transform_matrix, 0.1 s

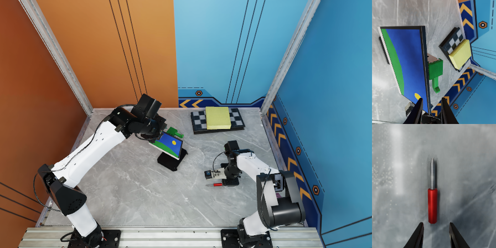R 237 -245 36, 2 17 -98, 100 8 4, 32. L 353 31 287, 49 -34 -80, 66 -45 59, 24. Camera -126 -66 896, 64 0 -77, 0 -100 0
right matrix: -0.083 0.996 0.023 0.237 0.982 0.078 0.173 -0.245 0.171 0.037 -0.985 0.036; gripper: 0.032
left matrix: 0.565 0.663 0.492 0.353 0.825 -0.455 -0.335 0.031 0.001 0.595 -0.804 0.287; gripper: 0.024

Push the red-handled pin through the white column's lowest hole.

right matrix: -0.075 0.997 0.010 0.234 0.983 0.072 0.171 -0.243 0.169 0.023 -0.985 0.021; gripper: 0.033
